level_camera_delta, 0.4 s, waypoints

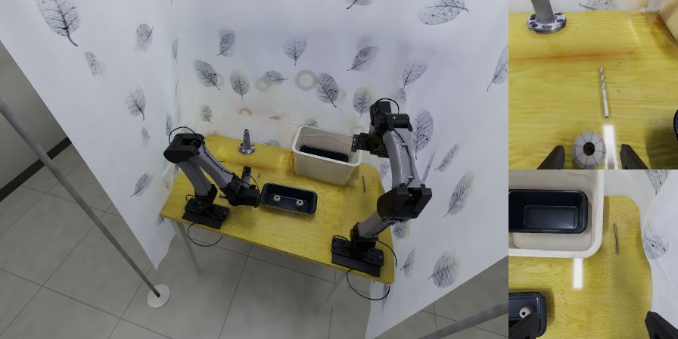R 445 688 738, 14 89 43, 96 -1 -29, 92. L -24 945 776, 28 52 81, 95 0 -32, 49. Camera 998, 0 73 68, 100 0 0

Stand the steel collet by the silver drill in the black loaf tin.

R500500500 L494497491473509518501
